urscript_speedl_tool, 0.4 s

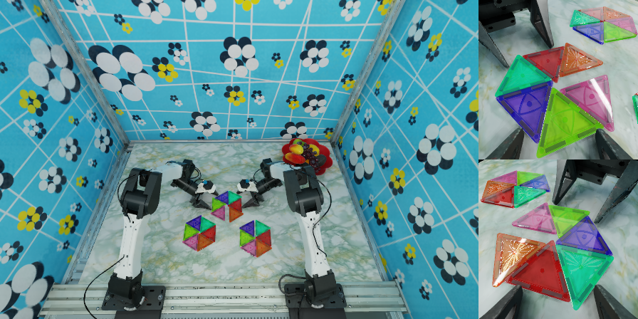R 9 885 495, -81 52 -26, -30 0 95, 71. L -121 884 486, 79 55 -28, -31 -3 -95, 71. Camera 898, 0 77 64, 100 0 0

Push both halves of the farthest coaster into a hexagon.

speedl(in_tool([0.004, -0.023, 0.007, 0.00, 0.00, 0.00]), a=5) # right
rq_move(60) # right
speedl(in_tool([0.003, 0.020, 0.005, 0.00, 0.00, 0.00]), a=5) # left
rq_move(59) # left
